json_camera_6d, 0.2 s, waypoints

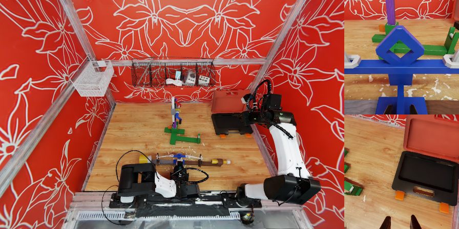R 381 10 764, -19 -2 98, 96 -22 18, 20. L 41 296 829, 3 -57 82, 100 3 -1, 19. Camera 881, -1 -65 -76
{"right": {"position": [0.381, 0.010, 0.764], "rotation": [-0.215, -0.975, -0.065, 0.959, -0.223, 0.176], "gripper": 0.020}, "left": {"position": [0.041, 0.296, 0.829], "rotation": [0.016, -0.819, -0.573, 1.000, 0.028, -0.013], "gripper": 0.019}}

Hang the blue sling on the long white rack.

{"right": {"position": [0.382, 0.010, 0.764], "rotation": [-0.210, -0.976, -0.061, 0.960, -0.217, 0.179], "gripper": 0.020}, "left": {"position": [0.043, 0.295, 0.830], "rotation": [0.005, -0.829, -0.559, 1.000, 0.021, -0.022], "gripper": 0.020}}
